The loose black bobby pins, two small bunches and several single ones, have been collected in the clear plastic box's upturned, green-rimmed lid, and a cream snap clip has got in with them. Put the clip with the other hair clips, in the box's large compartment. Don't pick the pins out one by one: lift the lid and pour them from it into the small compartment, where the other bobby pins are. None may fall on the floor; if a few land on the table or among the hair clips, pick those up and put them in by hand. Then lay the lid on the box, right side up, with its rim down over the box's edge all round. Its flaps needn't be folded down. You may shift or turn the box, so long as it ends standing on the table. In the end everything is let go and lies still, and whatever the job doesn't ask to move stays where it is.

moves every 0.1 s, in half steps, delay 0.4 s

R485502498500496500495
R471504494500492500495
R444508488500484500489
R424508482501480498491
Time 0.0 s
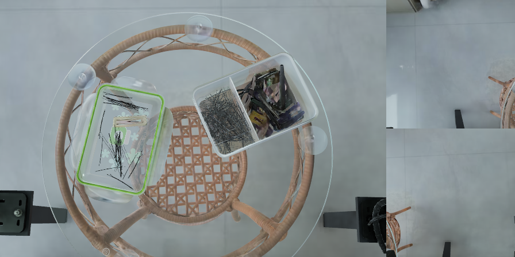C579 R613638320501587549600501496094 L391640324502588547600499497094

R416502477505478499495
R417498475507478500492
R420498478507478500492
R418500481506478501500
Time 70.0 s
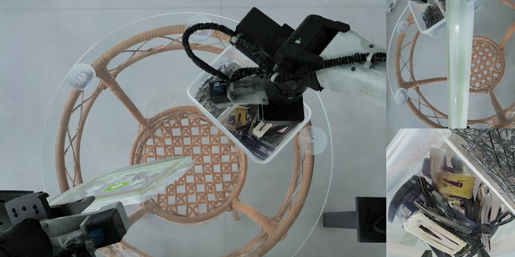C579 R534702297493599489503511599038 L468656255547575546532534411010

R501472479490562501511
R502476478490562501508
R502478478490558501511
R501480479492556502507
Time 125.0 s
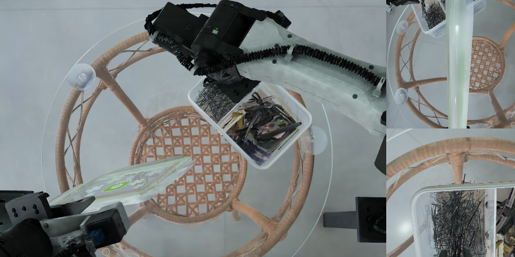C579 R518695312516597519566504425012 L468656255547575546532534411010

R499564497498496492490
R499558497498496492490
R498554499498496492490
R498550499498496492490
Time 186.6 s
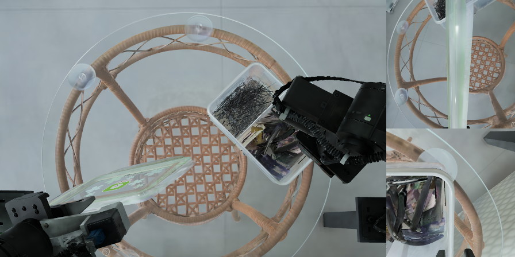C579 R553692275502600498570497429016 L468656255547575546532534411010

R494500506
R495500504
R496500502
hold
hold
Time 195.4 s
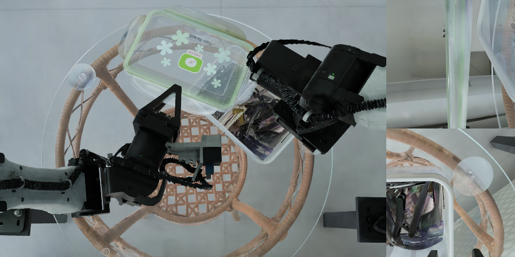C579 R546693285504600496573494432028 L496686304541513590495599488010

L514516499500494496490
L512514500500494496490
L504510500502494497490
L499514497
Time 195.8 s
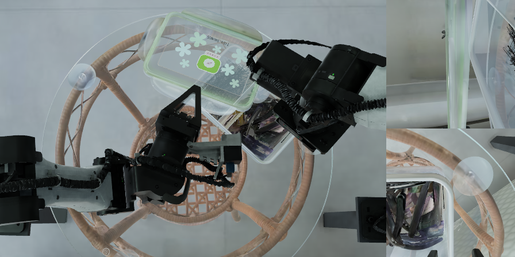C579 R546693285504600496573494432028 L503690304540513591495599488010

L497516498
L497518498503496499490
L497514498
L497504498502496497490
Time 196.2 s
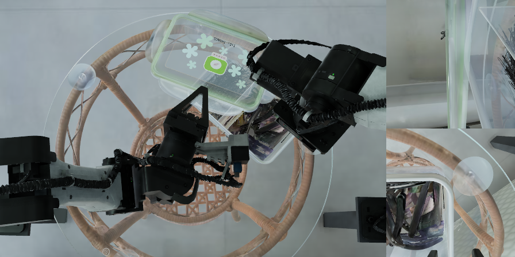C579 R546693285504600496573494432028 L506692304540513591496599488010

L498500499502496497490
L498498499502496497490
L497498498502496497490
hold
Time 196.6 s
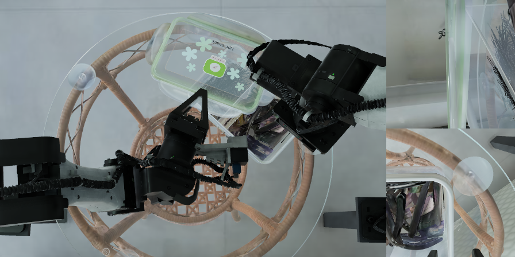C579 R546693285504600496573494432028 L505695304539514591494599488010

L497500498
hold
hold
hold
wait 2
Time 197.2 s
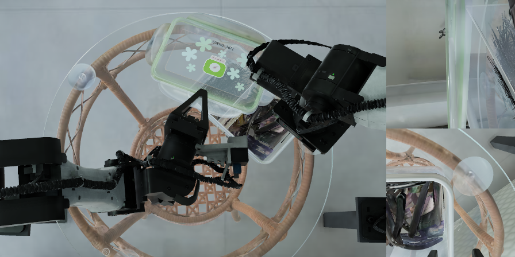C579 R546693285504600496573494432028 L505695304539513591494599488010

hold
hold
hold
hold
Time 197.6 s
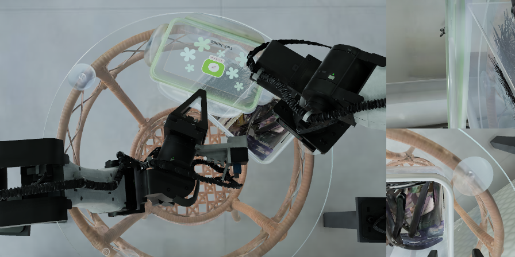C579 R546693285504600496573494432028 L505695304538512592496599488010

L505504499499506502490
L510508495495512504490
L510508495495512504490
L510506495494516506490
L507506497491518506490
L500500500491518506490
L492494502492514505490
L486492503494510506490
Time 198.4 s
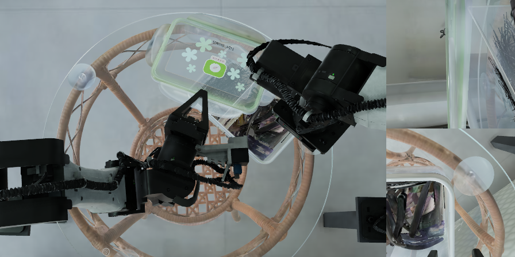C579 R545693286504600496573495432028 L506695304539513591496599488010

L487494506495508504490
L488496504495506504490
L488496504495506504490
L487496502497504505490
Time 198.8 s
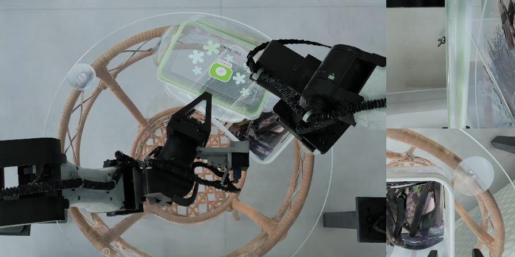C579 R545693286504600496573495432028 L507696303544515588495599486010

L486496503497504505490
L491496504
L495498501
L497502501
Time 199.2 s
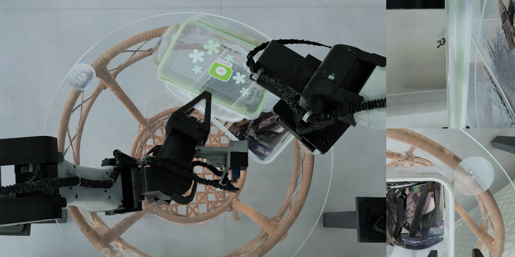C579 R545693286504600496573495432028 L507695303545515588494599486010

hold
hold
hold
hold
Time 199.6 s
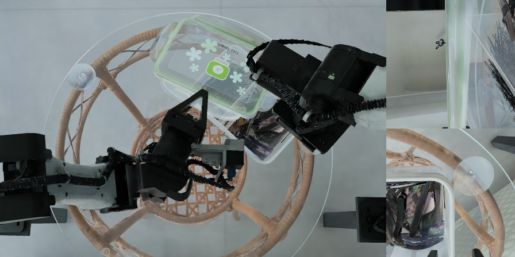C579 R545693286504600496573495432028 L506695304546517587492599485010

L500504500
L500504500
L500504500
L500504500
L500516500
L500520500
L500522500
L500526500
L500528500
L500530500
L500532500
L500534500
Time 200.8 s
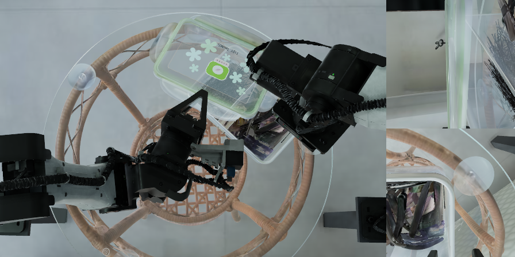C579 R545693286504600496573495432028 L506695304547517587493599484010

L500536500
L498536499
L498538499
L498540499499500506490
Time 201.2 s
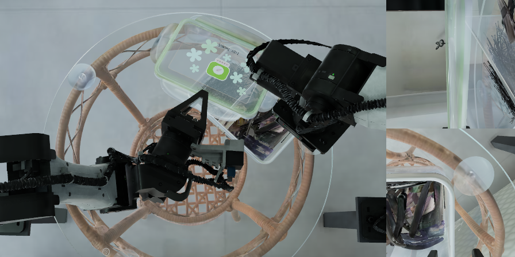C579 R545693286504600496573495432028 L506695304547516587494599485010

L498542499500500507490
L498542499499500509490
L497542501499500509490
L496542500498500511490
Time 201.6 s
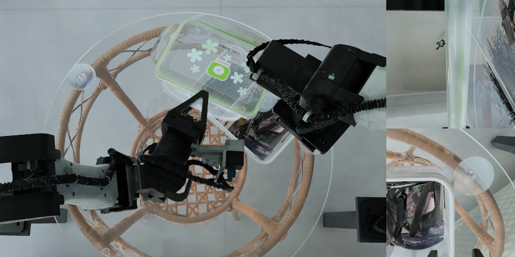C579 R545693286504600496573495432028 L506696304547515587496599485010

L496542500498500511490
L497544498498500511490
L496544500498500511490
L496542500499500513490
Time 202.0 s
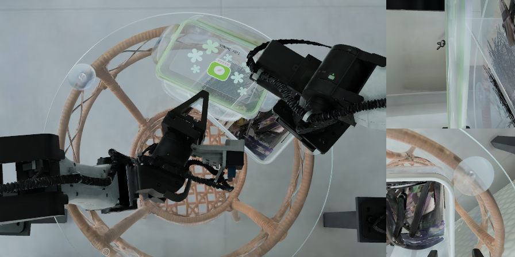C579 R545693286504600496573495432028 L506696304547514587498599485010

L496542500498500515490
L497542498498500515490
L497542498498502515490
L497538498498502515490
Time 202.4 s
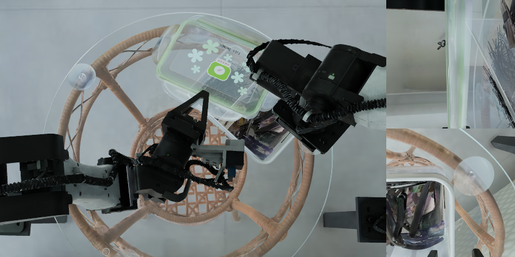C579 R545693286504600496573495432028 L506696304547513587500599485010

L497536498497502517490
L497536498499502518490
L497536498499502518490
L497536498497502517490
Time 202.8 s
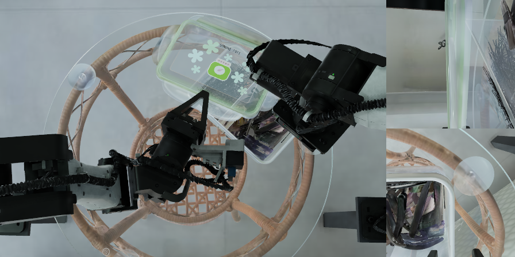C579 R545693286504600496573495432028 L507697304547512587501599486010

L497534498499502518490
L497532498499502518490
R502506501500498500500 L495532497499502518490
R501510503 L495530497499502518490
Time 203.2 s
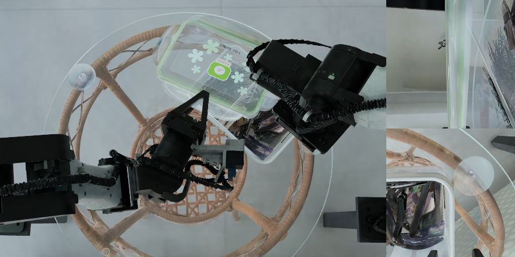C579 R545693286504600496573495432028 L507697304547512587502599486010

R502520504502496501500 L495530497499502518490
R505530503 L495530497499502518490
R511540502 L495530497499502518490
R514546499 L495530497499502518490
R512546500 L495530497499502518490
R510548499 L495528497499502518490
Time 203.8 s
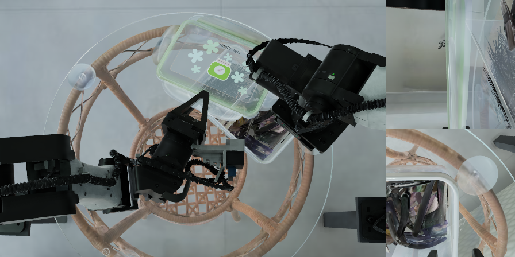C579 R545694286502600497573496432028 L507697304547512587502599486010

R507548500 L495528497499502518490
R507552500 L495528497499502518490
R510552499 L495528497499502518490
R511550497 L495528497499502518490
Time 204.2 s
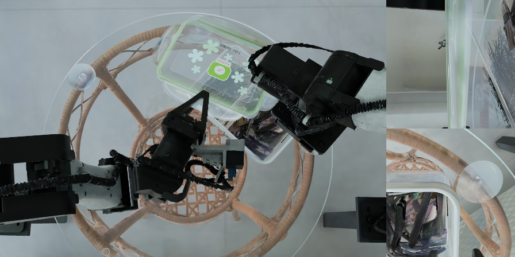C579 R545698286502600498574497432028 L507697304547512587502599486010

R512546496 L495528497499502518490
R512544496 L495528497499502518490
R512540496496498495500 L495528497497502517490
R512536496496498495500 L495528497499502518490
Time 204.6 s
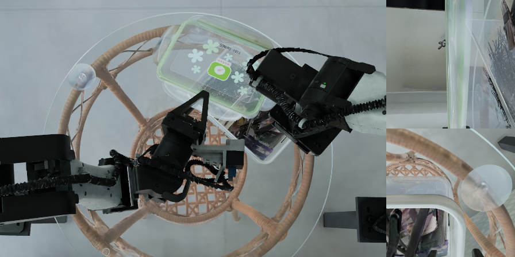C579 R545703286501600498574498432028 L507697304547512587502599486010

R512534496496498495500 L495528497499502518490
R515534495496498495500 L495528497499502518490
R516536493496498495500 L495526497497502517490
R517536491497498493500 L495526497497502517490
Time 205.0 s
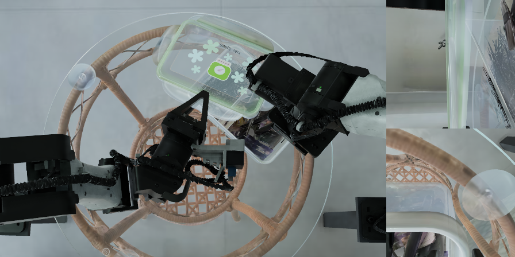C579 R545707287501600498574498432028 L507697304547512587502599486010

R517532491497498493500 L495526497499502518490
R517530491497498493500 L495526497499502518490
R515526490497498493500 L495526497499502518490
R517524491495498492500 L495526497497502517490
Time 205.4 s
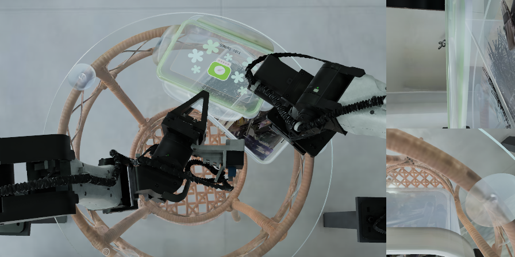C579 R545709287501600498574498432028 L507697304547512587502599486010

R517522491495498492500 L495526497497502517490
R517520491495498492500 L495526497499502518490
R515518490497498493500 L495526497499502518490
R515518490497498493500 L495524497499502518490
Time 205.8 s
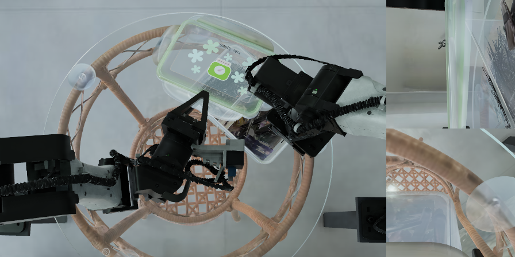C579 R545711287501600498574498432028 L507697304547512587502599486010

R514516492496498495500 L495524497497502517490
R510510495 L495524497497502517490
R507506497 L495524497499502518490
R507506497 L495524497499502518490
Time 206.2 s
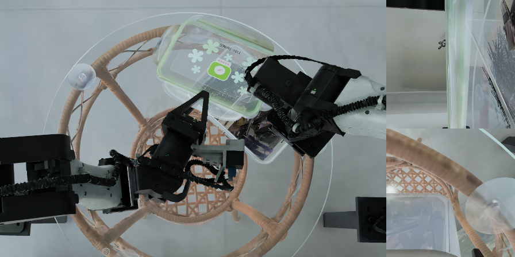C579 R545712286502600497574497432028 L507697304547512587502599486010

R507506497 L495524497497502517490
R507500497 L495522497497502517490
R508496495 L495522497497502517490
R510492495 L495522497499502518490
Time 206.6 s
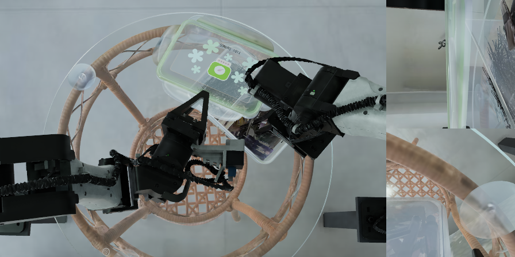C579 R546713286502600497574496433028 L507697304547512587502599486010

R511490493 L495522497499502518490
R512492491 L495522497497502517490
R512492491 L495520497497502517490
R512496491 L495520497499502518490
R512498491 L495520497497502517490
R512502491 L495520497497502517490
R512504491 L495520497497502517490
R512506491 L495520497497502517490
R512508491 L495518497497502517490
R512508491 L495518497499502518490
R512508491 L495518497497502517490
R512508491 L495518497497502517490
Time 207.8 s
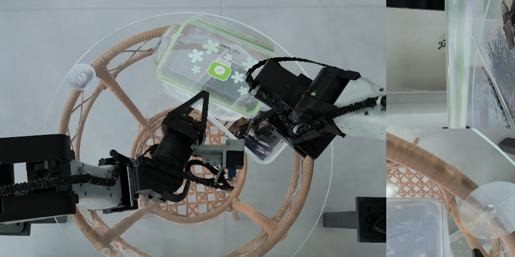C579 R546713286502600497575497433028 L507697304547512587502599486010

R512508491 L495516497497502517490
R512508491 L495516497497502517490
R512508491 L495516497497502517490
R512508491 L495516497497502517490
R512508491 L495514497497502517490
R511500493 L495514497497502517490
R511492493 L495514497497502517490
R510482495 L495514497498502515490
R508472495 L495514497498502515490
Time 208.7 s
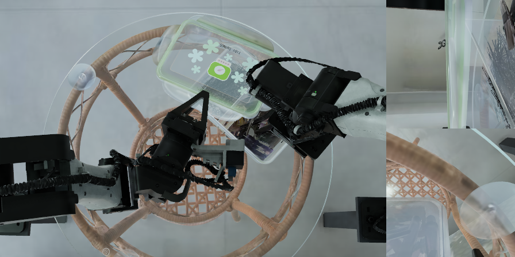C579 R546713286502600497575497433028 L507697304547512587501599486010

R508470495 L495512497498502515490
R508466495 L495512497498502515490
R503468499 L495512497498502515490
R499472502 L495512497498502515490
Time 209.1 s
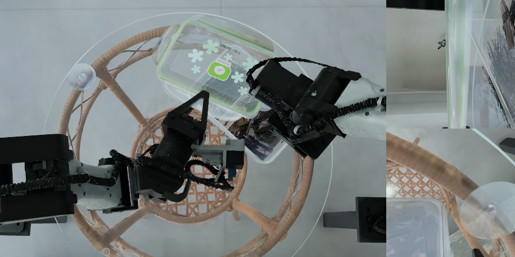C579 R546713286502600497575497433028 L507697304547512587501599486010

R499474502 L495510497498502515490
R500476500 L495510497498502515490
R499476502 L495510497498502515490
R500476500 L495510497498502515490
